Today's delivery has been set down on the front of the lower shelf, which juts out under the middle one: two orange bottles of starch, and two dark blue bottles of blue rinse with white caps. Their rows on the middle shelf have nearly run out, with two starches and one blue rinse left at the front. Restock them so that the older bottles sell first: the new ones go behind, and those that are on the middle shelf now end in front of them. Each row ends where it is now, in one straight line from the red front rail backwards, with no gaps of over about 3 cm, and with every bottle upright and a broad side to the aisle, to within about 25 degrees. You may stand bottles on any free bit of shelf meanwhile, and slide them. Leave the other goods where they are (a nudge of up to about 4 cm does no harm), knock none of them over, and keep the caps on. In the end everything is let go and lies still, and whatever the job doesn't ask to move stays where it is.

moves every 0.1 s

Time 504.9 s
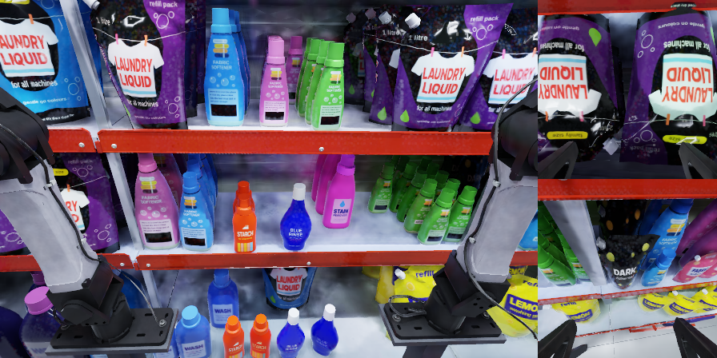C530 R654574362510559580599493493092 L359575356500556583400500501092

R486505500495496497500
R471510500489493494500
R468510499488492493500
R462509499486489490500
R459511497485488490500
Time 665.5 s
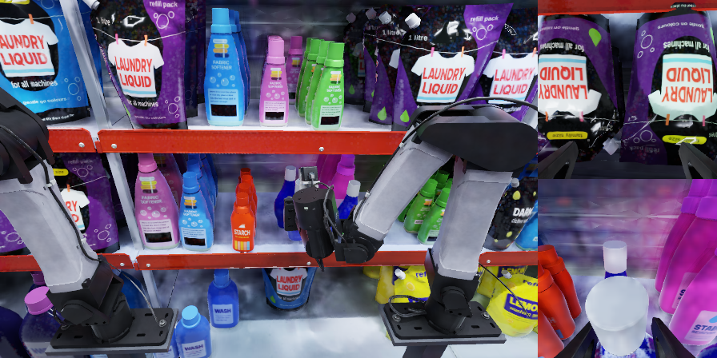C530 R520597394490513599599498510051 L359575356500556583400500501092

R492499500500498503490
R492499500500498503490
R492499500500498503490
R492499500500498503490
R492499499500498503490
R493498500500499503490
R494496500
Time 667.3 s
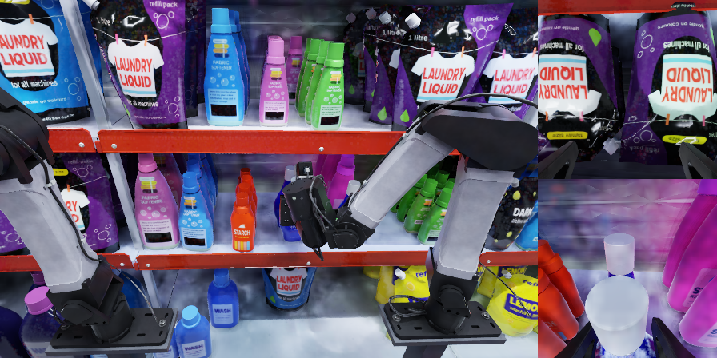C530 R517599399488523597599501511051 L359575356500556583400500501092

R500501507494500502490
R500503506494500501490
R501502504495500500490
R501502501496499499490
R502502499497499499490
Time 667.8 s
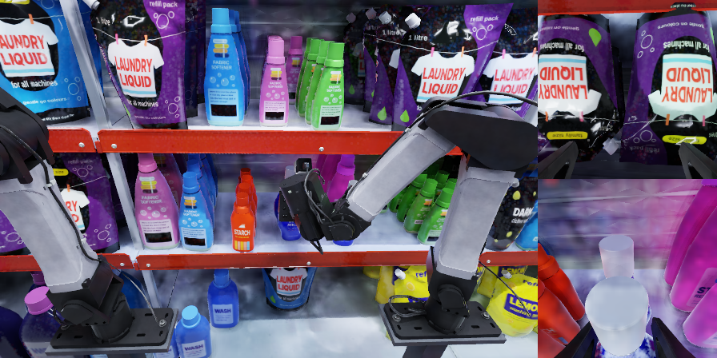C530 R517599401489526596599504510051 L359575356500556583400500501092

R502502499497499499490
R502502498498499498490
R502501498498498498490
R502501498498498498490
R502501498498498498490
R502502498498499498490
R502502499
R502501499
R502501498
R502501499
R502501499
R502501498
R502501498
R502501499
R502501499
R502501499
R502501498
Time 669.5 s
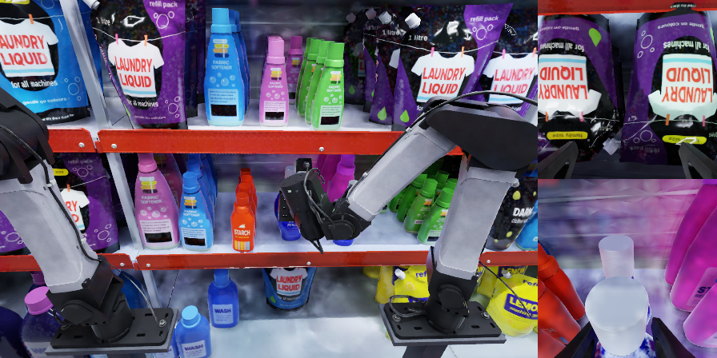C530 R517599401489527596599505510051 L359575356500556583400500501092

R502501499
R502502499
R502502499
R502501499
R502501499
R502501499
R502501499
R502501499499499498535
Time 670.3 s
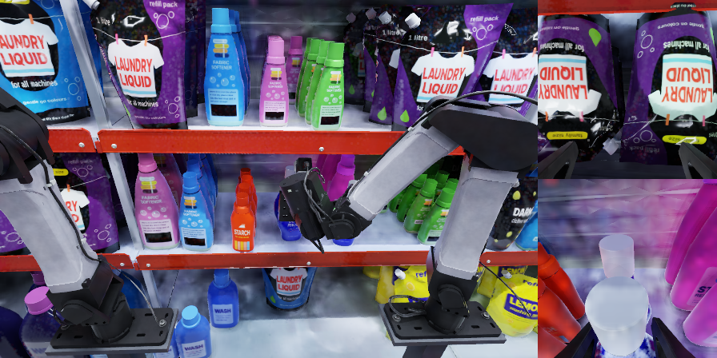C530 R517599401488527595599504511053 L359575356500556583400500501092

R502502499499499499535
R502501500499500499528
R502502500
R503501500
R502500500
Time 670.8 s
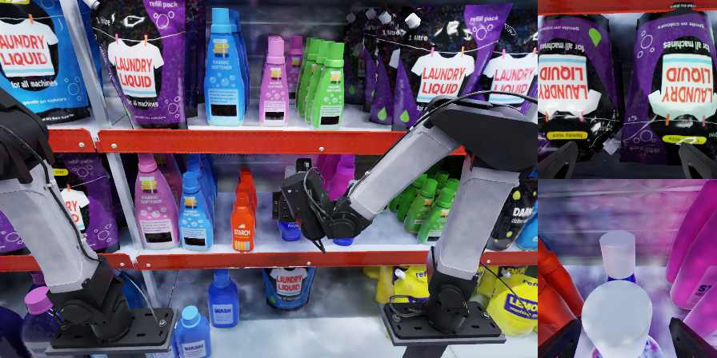C530 R517600401488529595599504512084 L359575356500556583400500501092

R502499500
R509499486502501498500
R517499471504501497500
R531499464505504496500
R545502463506506494500
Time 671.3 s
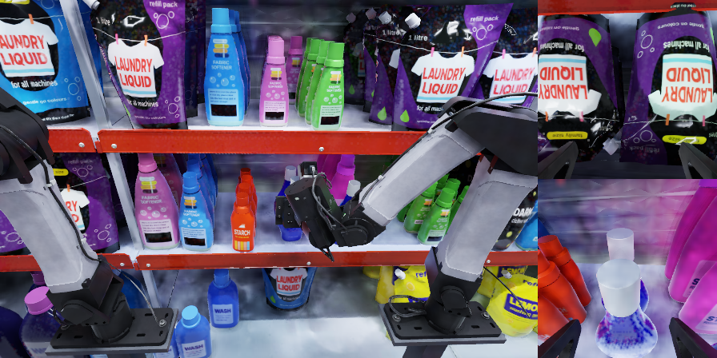C530 R519598393485526595599504514084 L359575356500556583400500501092

R557502473507510493500
R564502478507512493500
R564502483508513493494
R563503486508513493494
R558505489508512492500
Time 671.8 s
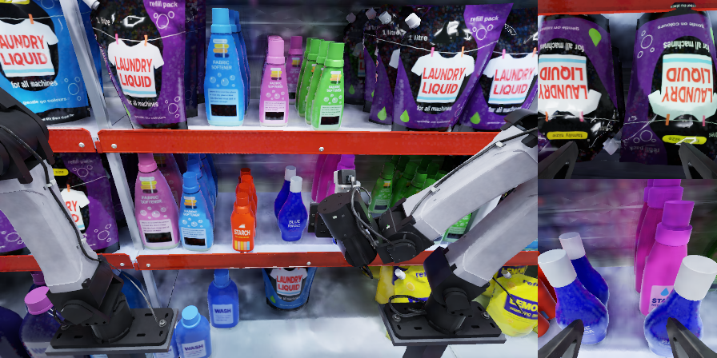C530 R538596385494519598600504506079 L359575356500556583400500501092

R553505491507511492500
R538506494506509493500
R525507496504507492500
R516508497502505492500
R513508497502504492500
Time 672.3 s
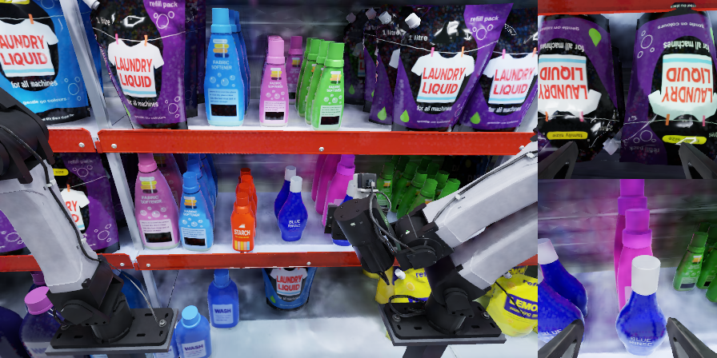C530 R547595384500515599600504500079 L359575356500556583400500501092

R512507497502503493500
R510506497502503493500
R510507497502503493500
R510507498502503493500
R511507498501503493500
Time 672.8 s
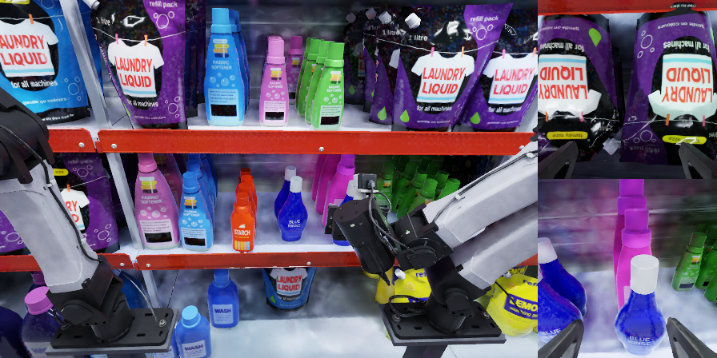C530 R547595384500515599600503499079 L359575356500556583400500501092

R510507498501503494500
R510507498501503494500
R510505498502503494500
R509505498502502494500
R509505498502502494500
R509505498502502494500
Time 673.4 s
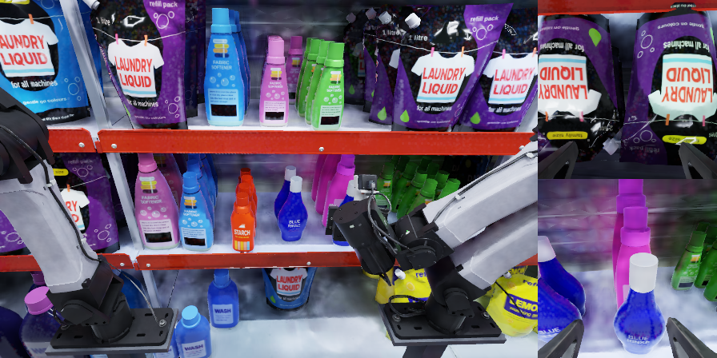C530 R547596384501515599600503499079 L359575356500556583400500501092

R509505498502502494500
R509505498502502494500
R509505498502502494500
R509505498502502494500
R510505498502502493500
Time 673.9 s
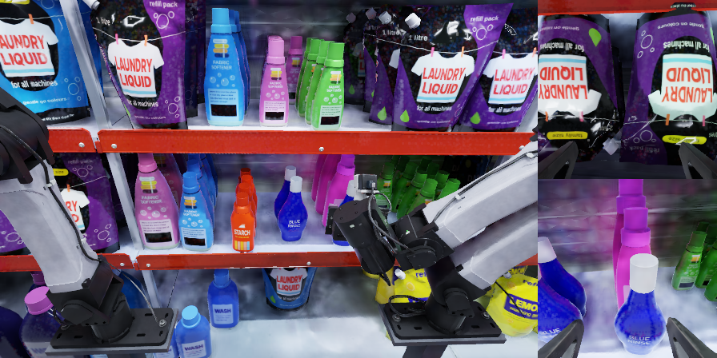C530 R547596384500515599600503499079 L359575356500556583400500501092

R510506498502502493500
R510506498502503493500
R510505498502503494500
R509505498502503494500
R509505498502503494500
R512507509501507494500
R514509518501511494500
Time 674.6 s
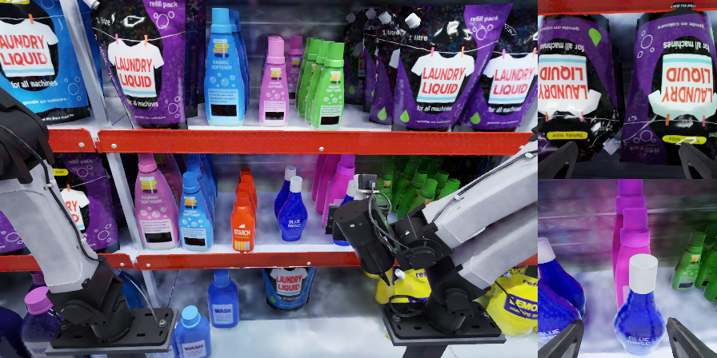C530 R548596385503515599600503496079 L359575356500556583400500501092

R514508519501511494500
R510508517500508495500
R506504515501506498500
R506503515501505499500
R504504512501504498500
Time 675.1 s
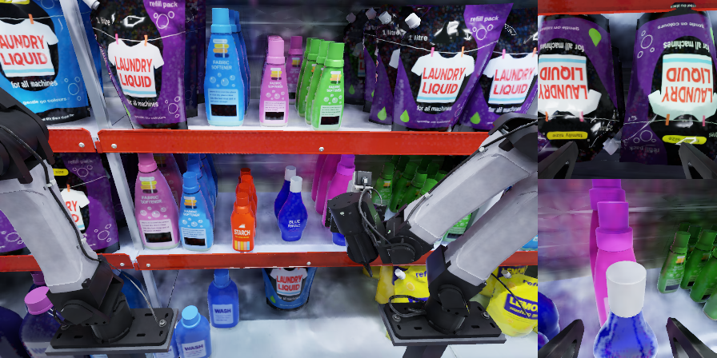C530 R552598392516514598599500484079 L359575356500556583400500501092

R503502508
R502502506
R502503507500501498500
R503504508500502497500
R502505508500502497500
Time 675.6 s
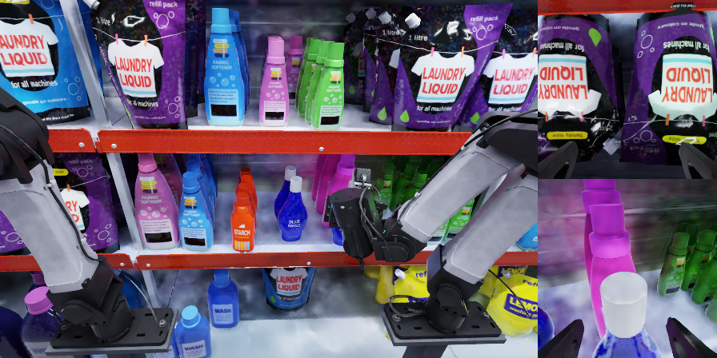C530 R552598395519514597598502481079 L359575356500556583400500501092

R501503507
R500502505
R499501503
hold
hold
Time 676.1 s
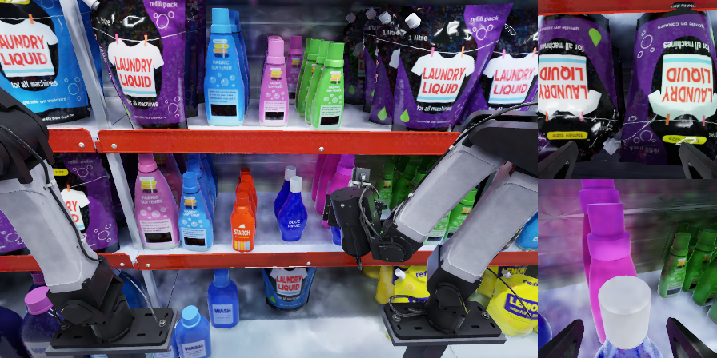C530 R552598397520513597598503480079 L359575356500556583400500501092

R500502500499500497500
R501503500499500497500
R501502500499500497500
R501502500499500497500
R501502500499500497500
R501503500499500497500
R501502500499500497500
R501502500
R501502500
R501502500
R501502500
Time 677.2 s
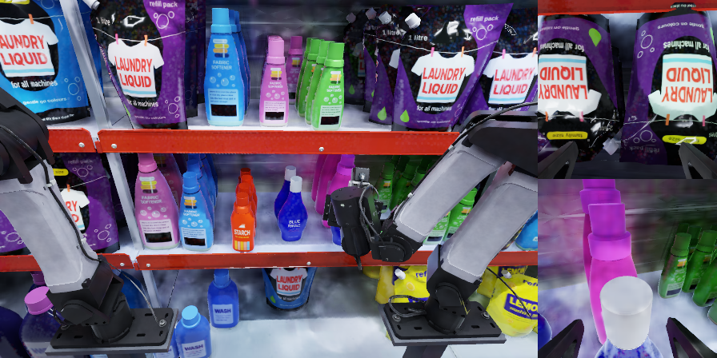C530 R552598397519513597598502480079 L359575356500556583400500501092

R501502500
R501502500
R501502500
R500502500
R500502500
R500502499
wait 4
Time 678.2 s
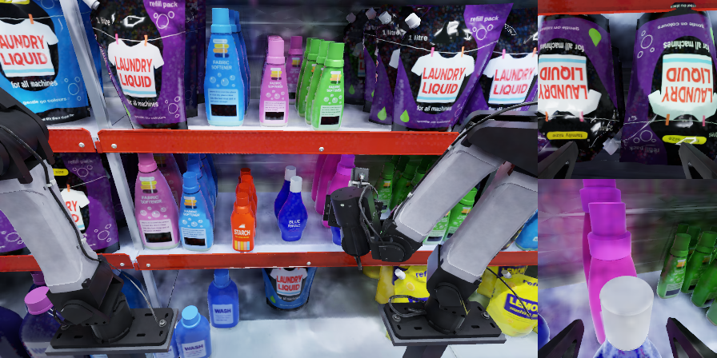C530 R552599397520513597598501480079 L359575356500556583400500501092

R500502500500500499460
R500502500500500499460
R500501500500500500460
R500500499500500501460
R500500499500500501460
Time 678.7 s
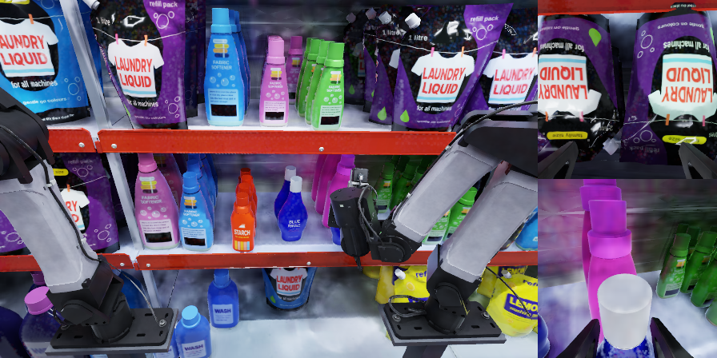C530 R552599397520513597598500480049 L359575356500556583400500501092

R500500499500500501460
R492495495503498500490
R484490491506496499490
R474486484508492499490
R468483479508490501490
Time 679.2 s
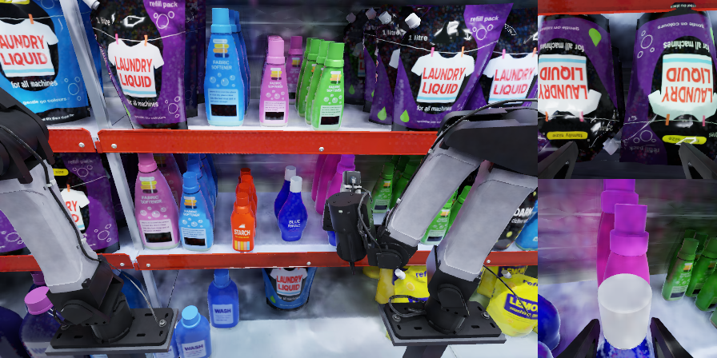C530 R546598394514510599599495487049 L359575356500556583400500501092

R468473475508489506490
R472463473509490511490
R473462475507492510490
R473463477505493509490
R481470484504496508490
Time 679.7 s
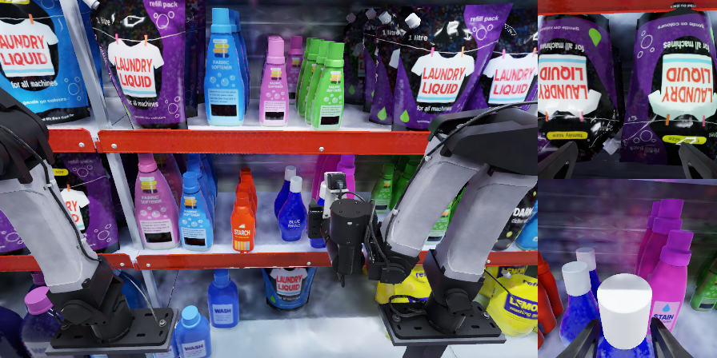C530 R533592385496504600600495505049 L359575356500556583400500501092

R482479491502497507490
R483488497500498505490
R480491499499497504490
R480495498499496503490
R484498497499496503490
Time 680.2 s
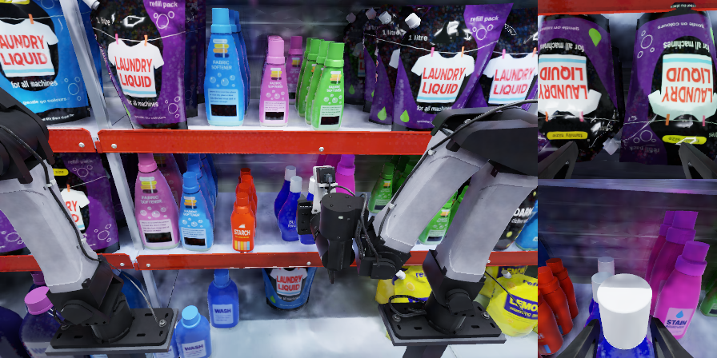C530 R526588383492504600600495508049 L359575356500556583400500501092

R485499500499496504490
R486499502499497505490
R486498503499497506490
R487497504498497506490
R488497505498498506490
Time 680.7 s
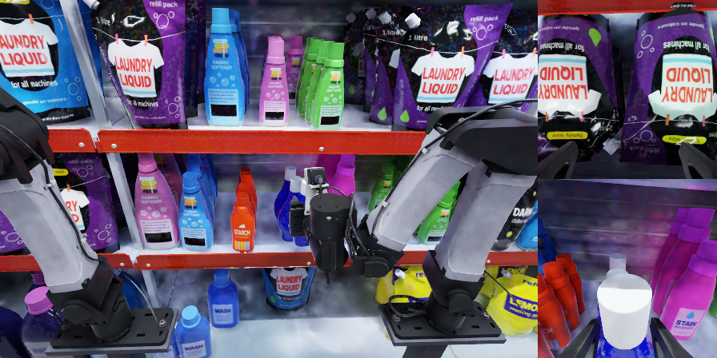C530 R522589384489505599599493511049 L359575356500556583400500501092

R490497506498499506490
R493496504499499507490
R495496503500499506490
R496495502500499506490
R497494502500500507490
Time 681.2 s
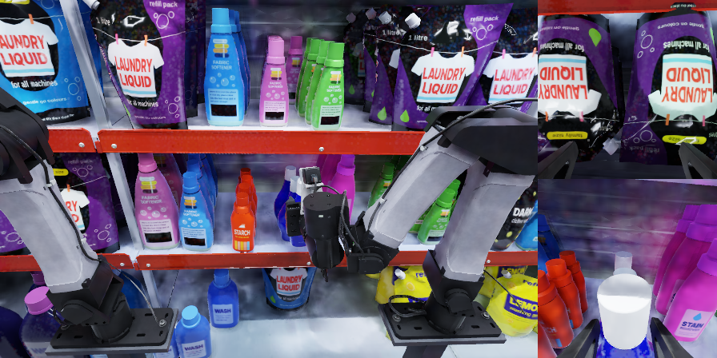C530 R520590385487507599599493513049 L359575356500556583400500501092

R498493501500500507490
R498493501500500507490
R498492502500500508490
R498491502500500508490
R498491501501500508490
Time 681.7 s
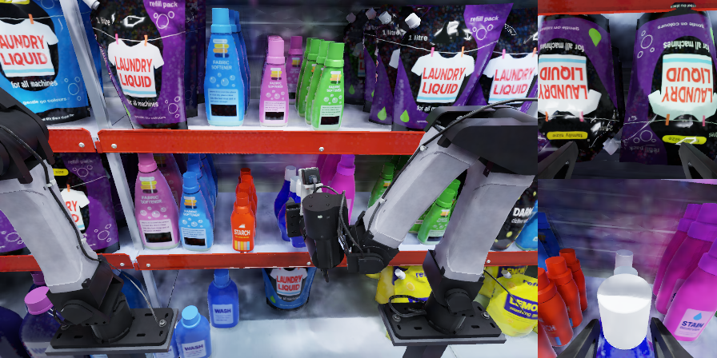C530 R520591385487508599599491514049 L359575356500556583400500501092

R498491501501501508490
R498490501501501509490
R498490501501501509490
R498490501501501509490
R498490501501501509490
R498490501501501509490
R498490501501501509490
R498490501501501509490
R498491501501501508490
R499493501500501507490
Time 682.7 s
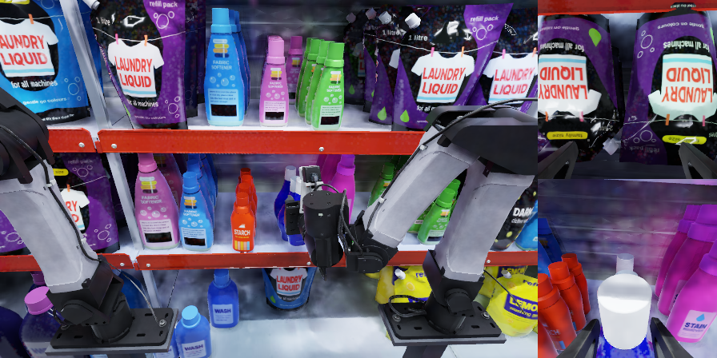C530 R519589385487507599599495513049 L359575356500556583400500501092

R500495501500501505490
R501497501500500503490
R502498501
R502498500
R502498500
R502498500
R501505504499501502490
R501512507498501502490
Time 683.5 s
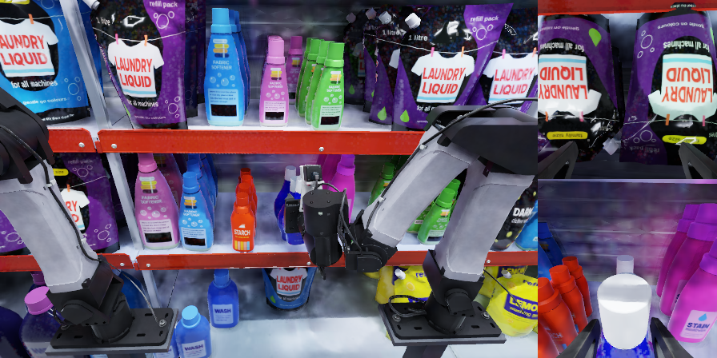C530 R519589386488507599599498513049 L359575356500556583400500501092

R500512506
R498514505497499501490
R497513504496498501490
R497514504496499501490
R497515504496499499490
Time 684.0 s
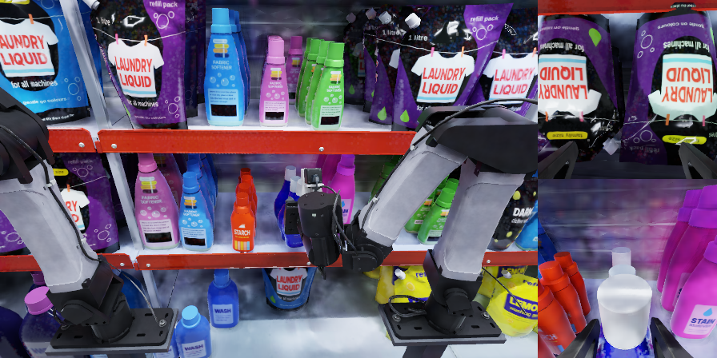C530 R519593388488509599599501512049 L359575356500556583400500501092

R497514503497499498490
R498514503496499498490
R498513503496499498490
R498513502496499499490
R498511501497499498490
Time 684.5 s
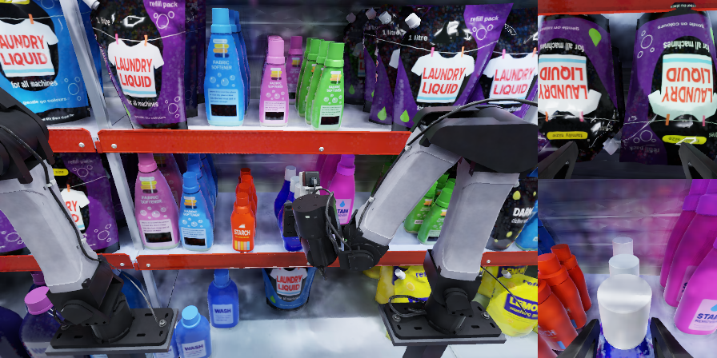C530 R518596389487512598599502512049 L359575356500556583400500501092

R499510501497499498490
R500507501498499498490
R500505501
R500504500
R501504500
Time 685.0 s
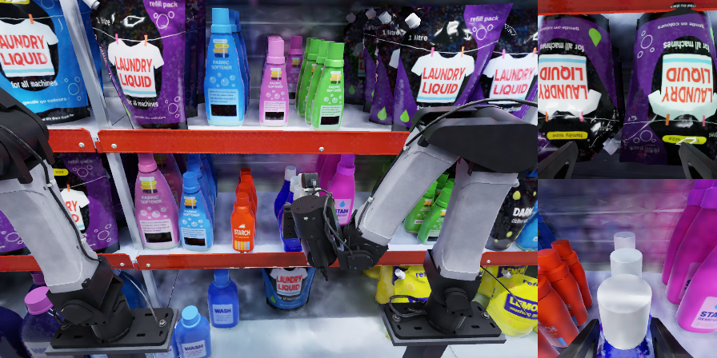C530 R518598389486514598599502514049 L359575356500556583400500501092

R501504500
R501504500
R501504500
R501504500
R501504500
R501503500
R501503500
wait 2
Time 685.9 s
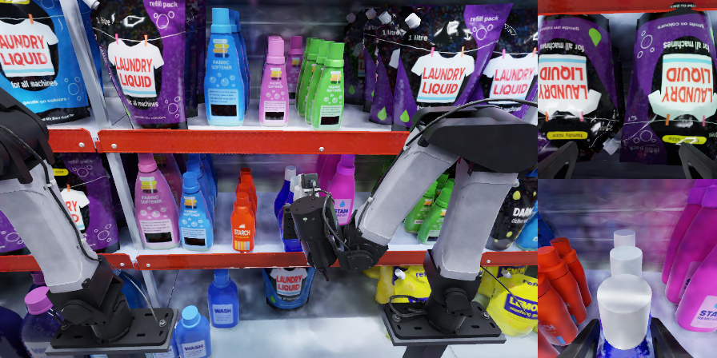C530 R518598389486514598599501514049 L359575356500556583400500501092

hold
R500501501
R500501501500501500490
R500501500500501500537
R500501500500501500537
R501501500500500500530
R503503500
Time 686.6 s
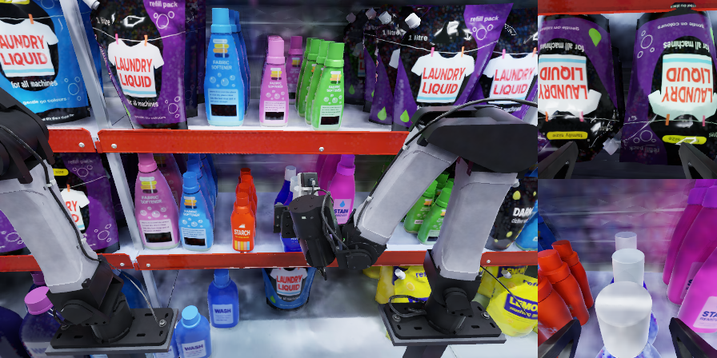C530 R517598389486514598599503513084 L359575356500556583400500501092

R503503500
R503503500
R503504499
R508502484498495497500
R513499469497490495500
R520498454496484493500
R524501448495481492500
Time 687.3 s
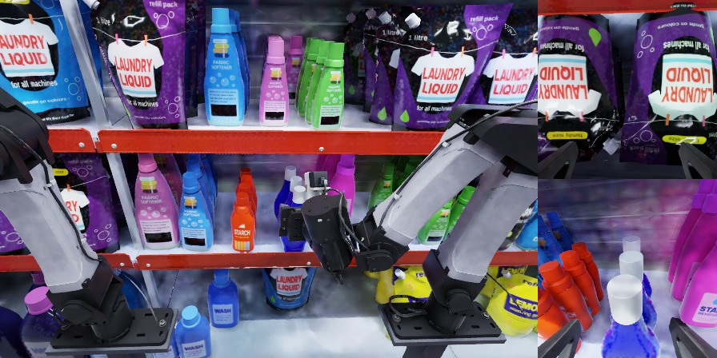C530 R519593380475515596597507524084 L359575356500556583400500501092

R527510453496482489500
R528517458497483486500
R523522474498490485500
R519522489500496486500
R516522499501500487500
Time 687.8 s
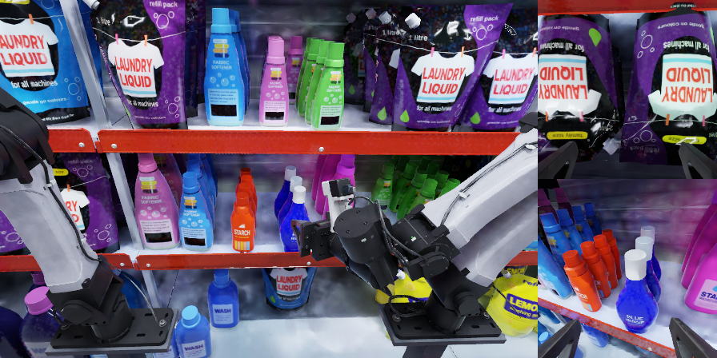C530 R523592367458520588591506542084 L359575356500556583400500501092

R513517501502501490500
R512514501502501492500
R511513500502501492500
R511513501502501492500
R511513501502501493500
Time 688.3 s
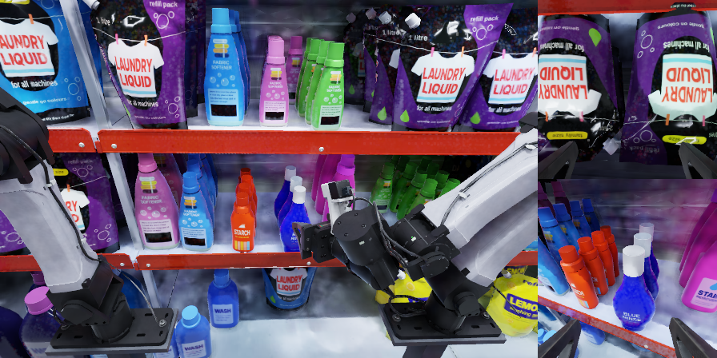C530 R524593367458521589591504542084 L359575356500556583400500501092

R511512501502501493500
R510512500502501493500
R511512501502501493500
R511511501502501493500
R511511501502501493500
R510511501502501493500
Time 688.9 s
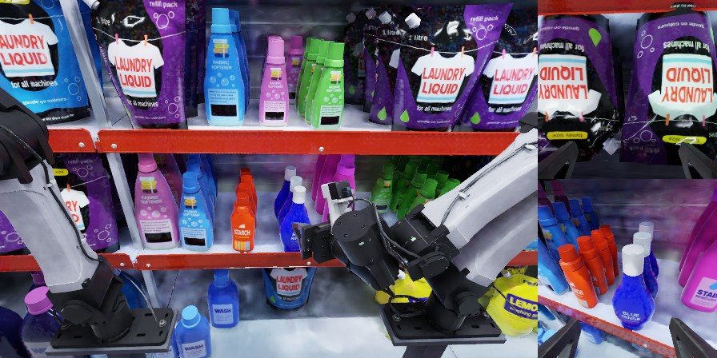C530 R524593367459521589591504542084 L359575356500556583400500501092

R510511501502501494500
R510510501502501494500
R510510501502501494500
R510510501502501494500
R510510501502501494500
R510510500502500494500
R510510500502500494500
R509509501502501494500
R508507501502501495500
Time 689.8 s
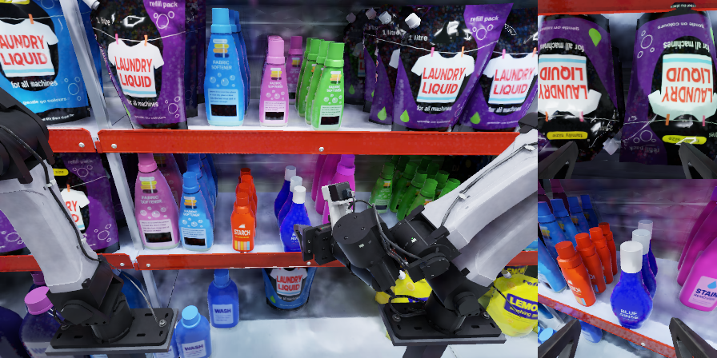C530 R524594367459522589591502542084 L359575356500556583400500501092

R508506501502501496500
R508506501502501496500
R508506501502501496500
R508506501502501496500
R508506501502501496500
R507505501501501496500
R504502501
R502501500
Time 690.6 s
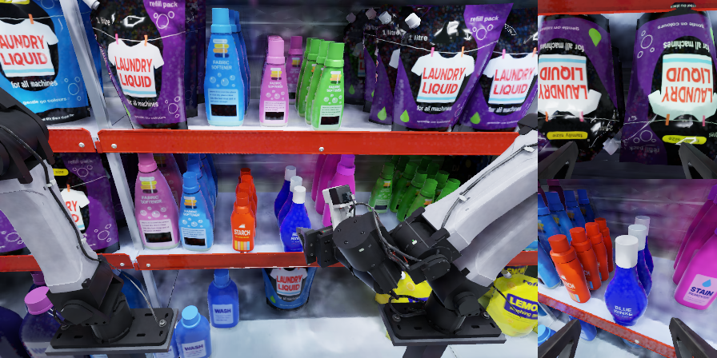C530 R526596367460522589591498541084 L359575356500556583400500501092

hold
hold
hold
hold
hold
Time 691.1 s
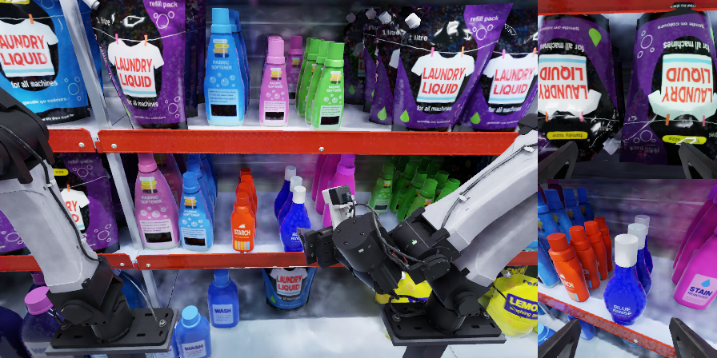C530 R526596367461523589591498541084 L359575356500556583400500501092

done
